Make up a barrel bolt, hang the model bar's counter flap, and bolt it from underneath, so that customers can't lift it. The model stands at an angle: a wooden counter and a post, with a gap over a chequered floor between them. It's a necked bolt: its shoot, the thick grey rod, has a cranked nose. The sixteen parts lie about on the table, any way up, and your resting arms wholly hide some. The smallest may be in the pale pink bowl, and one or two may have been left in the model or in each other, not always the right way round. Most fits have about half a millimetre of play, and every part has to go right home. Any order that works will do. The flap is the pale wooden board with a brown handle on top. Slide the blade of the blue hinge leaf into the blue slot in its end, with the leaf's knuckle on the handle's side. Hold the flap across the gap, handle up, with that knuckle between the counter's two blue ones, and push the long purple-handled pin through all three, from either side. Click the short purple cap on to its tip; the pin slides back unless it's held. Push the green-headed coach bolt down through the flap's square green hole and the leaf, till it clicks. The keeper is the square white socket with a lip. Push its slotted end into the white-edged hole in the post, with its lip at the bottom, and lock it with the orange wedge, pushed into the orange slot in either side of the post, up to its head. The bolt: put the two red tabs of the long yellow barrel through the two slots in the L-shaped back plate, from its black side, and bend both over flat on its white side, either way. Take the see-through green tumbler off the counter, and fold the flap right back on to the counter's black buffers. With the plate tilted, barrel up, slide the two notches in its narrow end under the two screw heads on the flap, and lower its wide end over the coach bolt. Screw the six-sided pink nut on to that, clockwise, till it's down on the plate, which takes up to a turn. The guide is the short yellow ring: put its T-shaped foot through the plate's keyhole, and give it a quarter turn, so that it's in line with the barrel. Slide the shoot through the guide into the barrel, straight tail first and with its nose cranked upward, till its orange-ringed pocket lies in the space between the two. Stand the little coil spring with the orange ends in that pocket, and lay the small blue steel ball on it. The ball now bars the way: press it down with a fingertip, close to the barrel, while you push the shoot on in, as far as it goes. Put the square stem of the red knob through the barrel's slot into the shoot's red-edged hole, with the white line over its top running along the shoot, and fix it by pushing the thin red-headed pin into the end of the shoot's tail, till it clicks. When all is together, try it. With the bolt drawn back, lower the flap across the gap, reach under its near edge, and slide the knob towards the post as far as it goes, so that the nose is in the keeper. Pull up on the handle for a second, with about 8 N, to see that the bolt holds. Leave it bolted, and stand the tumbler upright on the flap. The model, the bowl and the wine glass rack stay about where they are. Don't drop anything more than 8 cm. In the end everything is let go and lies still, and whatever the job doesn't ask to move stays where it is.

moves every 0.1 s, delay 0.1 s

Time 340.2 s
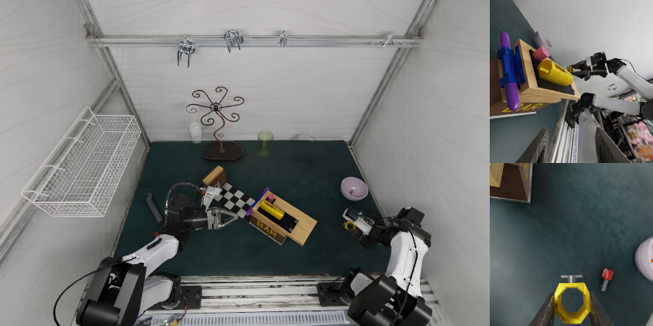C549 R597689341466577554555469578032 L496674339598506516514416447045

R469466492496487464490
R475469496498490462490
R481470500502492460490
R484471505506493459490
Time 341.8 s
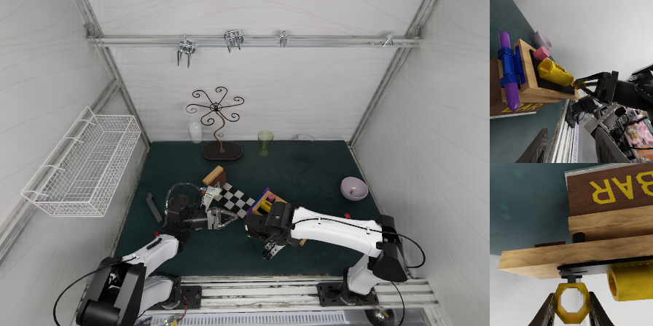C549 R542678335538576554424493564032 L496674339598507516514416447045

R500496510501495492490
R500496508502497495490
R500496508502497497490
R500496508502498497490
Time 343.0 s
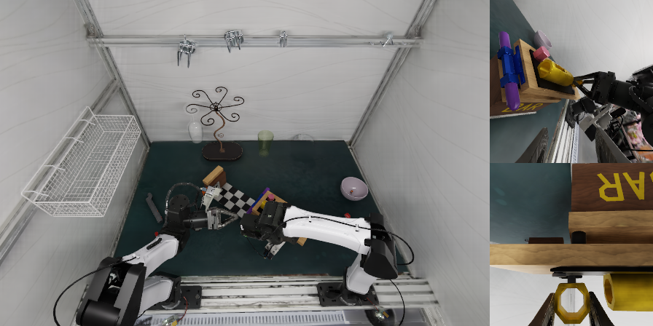C549 R541678338542572556420500560032 L496674339598507516514416447045

R501498500
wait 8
R501499500501499500490
R502498500503498499490
R502498500503498500490
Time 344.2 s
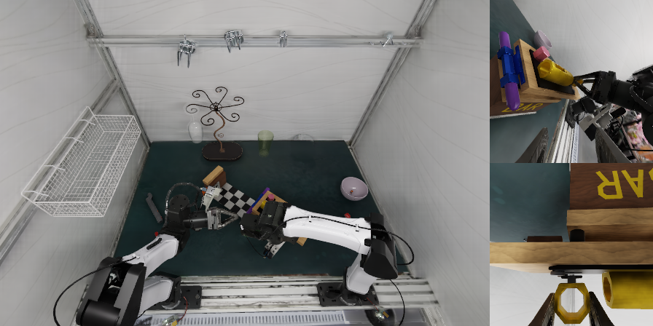C549 R541678338542571557420499560032 L496674339598507516514416447045

R502499500503498500490
R502500499
R502502499
R501503499
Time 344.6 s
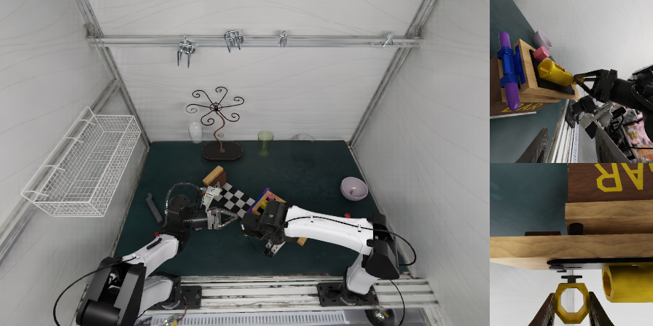C549 R542677339541570559419498559032 L496674339598507516514416447045

R501503498
R499502499
R498501499
R497501500
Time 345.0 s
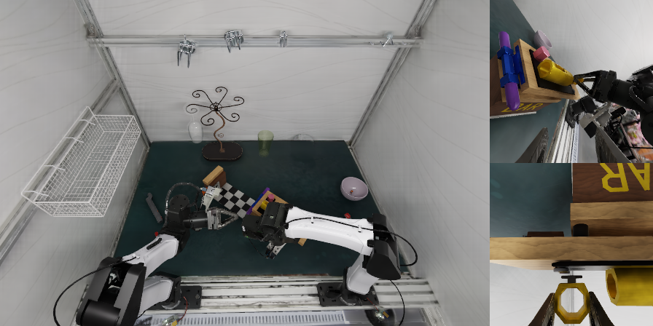C549 R542677338542569559419499559032 L496674339598507516514416447045

R498501500
hold
hold
hold
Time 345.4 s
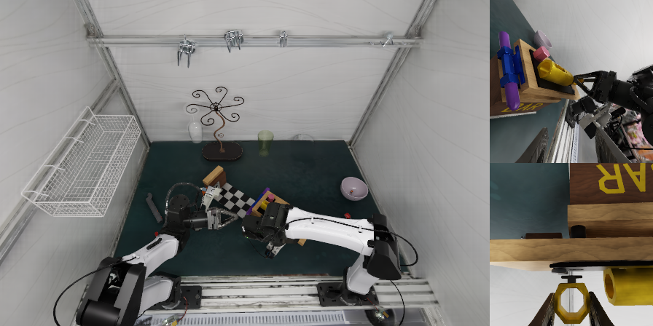C549 R542677338541569559419497558032 L496674339598507516514416447045

hold
R500501499
R500502499
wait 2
R500502500
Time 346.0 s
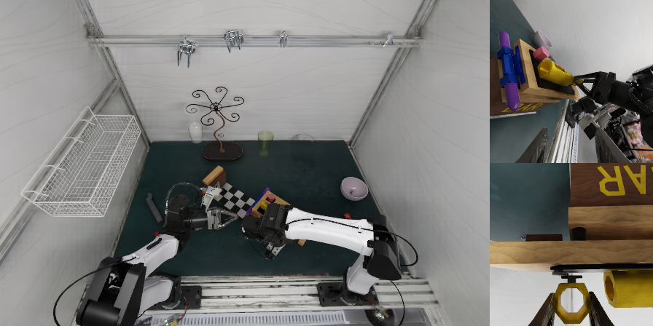C549 R542678338541569560419498558032 L496674339598507516514416447045

R500503500
R500504500
R500505500
R500507500
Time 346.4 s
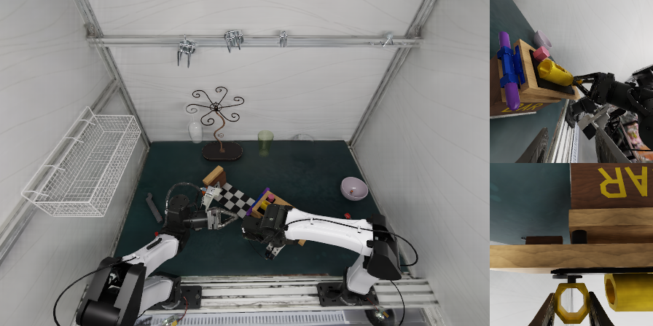C549 R542679338541569560419498558032 L496674339598507516514416447045

R500509501499501500490
R499509500
R499508499
R499508499497502501490
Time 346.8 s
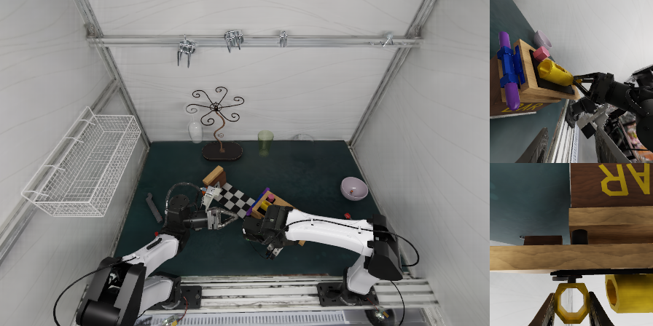C549 R542679338541568561418497557032 L496674339598507516514416447045

R499508499497502501490
R498508499497502501490
R499508499497502501490
R498508499
R498508498
R498508499
R498507499
R498507499
R498507499
R498507499
R498500499
R497494499
R497494499
R497494499
R500494500
R501493500
R501493500
R501493500
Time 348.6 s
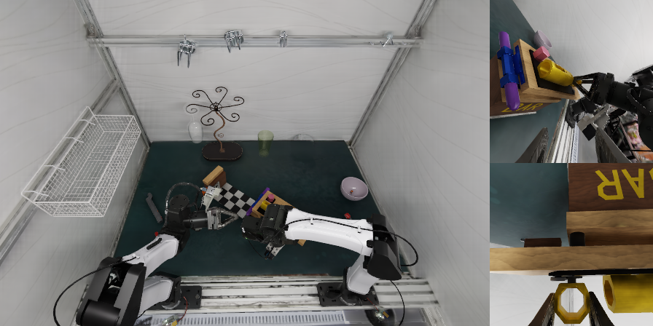C549 R542679338540570559419497558032 L496674339598507516514416447045

R501494500
R502495500
R503496501
R503496501
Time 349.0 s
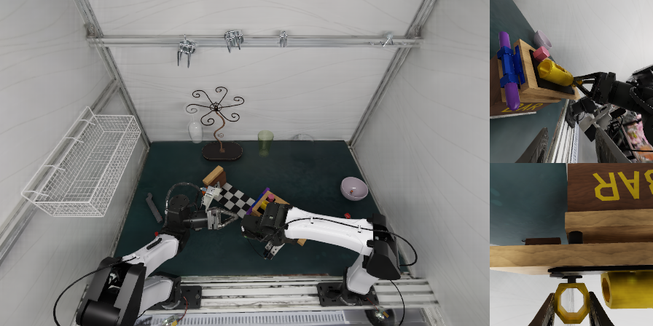C549 R541678338540571558419497559032 L496674339598507516514416447045

R503497501
R503497501
R503498501
R503498501
R503498501
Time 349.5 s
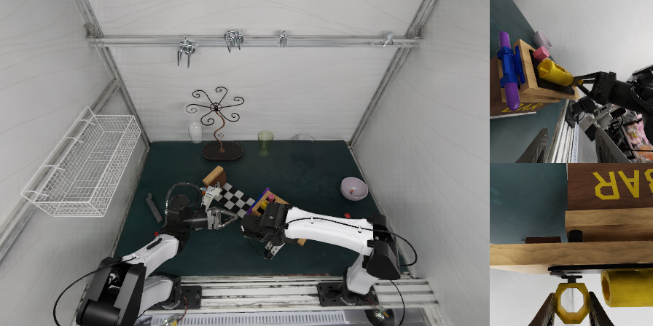C549 R541678338540571558419497559032 L496674339598507516514416447045

R503498500
R503499500
R503499499
R503499499
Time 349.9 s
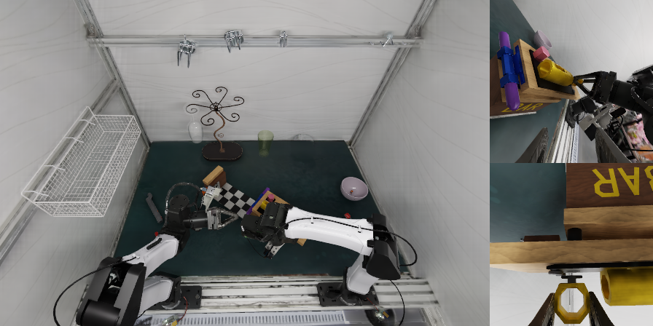C549 R541678338540570559419497559032 L496674339598507516514416447045

R503499499
R503499499
R503499499
R503499499
R503499499
R503499499
R503499499
R503499499
R503499499
R503499499500499498490
R502499499
R503500499
R503500499
R503500499
R503500499
R503500499
R503500499
R503500498
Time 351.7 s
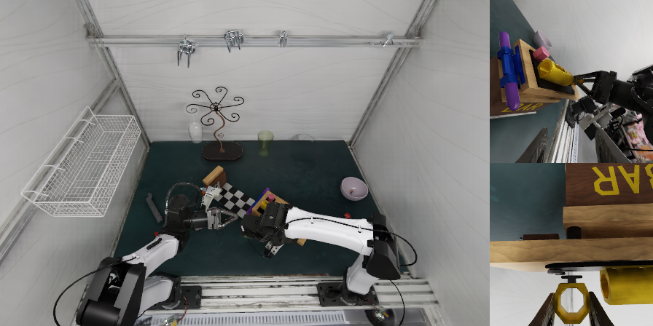C549 R541678339540570560419497558032 L496674339598507516514416447045

R503500498
R502500499
R502499499
R502499499
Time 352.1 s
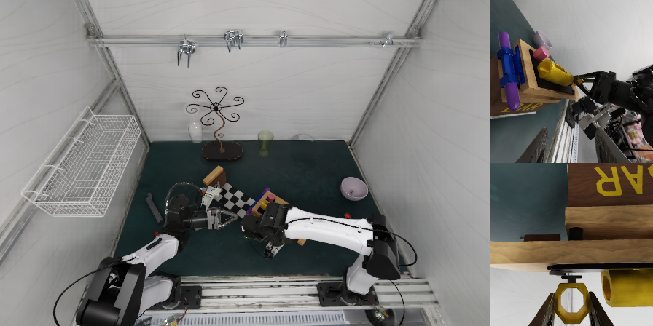C549 R541678338540570560419497558032 L496674339598507516514416447045

R502499499
R502499499
R502499499
R502499499
R502499500
R502499500
R502499499
hold
R502499499
R502499500
R502499500
hold
hold
hold
hold
hold
R502499499
R502499499
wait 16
R501501499
R501502499
R501502499
R501502499
R501502499
R501504499
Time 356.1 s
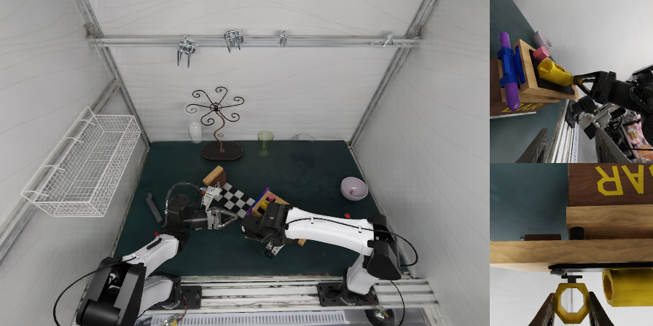C549 R542678338540570559419497558032 L496674339598507516514416447045

R501505499
R499506500
R498507501
R497509501
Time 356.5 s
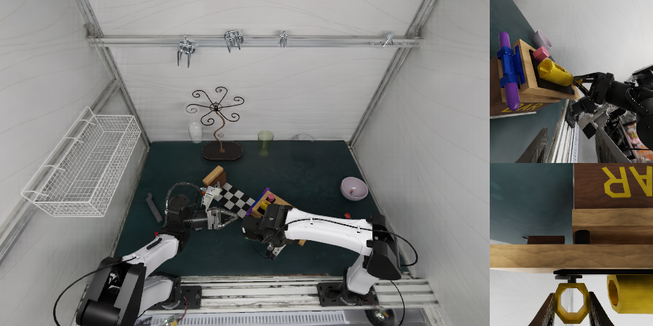C549 R543679338542569559419499558032 L496674339598507516514416447045

R497509501
R495509500499501503490
R493509500499502504490
R492509500498502504490
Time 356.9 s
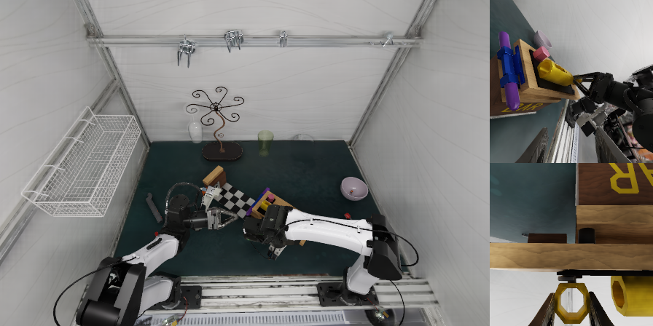C549 R544679338543567560418500557032 L496674339598507516514416447045

R492509499498502504490
R492509499498501504490
R492509499498501504490
R492508500499501504490
R492508500499501504490
R492508500499501504490
R492508500499501504490
R492508500499501504490
R492508500499501504490
R492507500499501504490
R494502500499501503490
R496497500499501502490
R493495500499501503490
R492494499499501505490
R492494500500501505490
R494494501501501505490
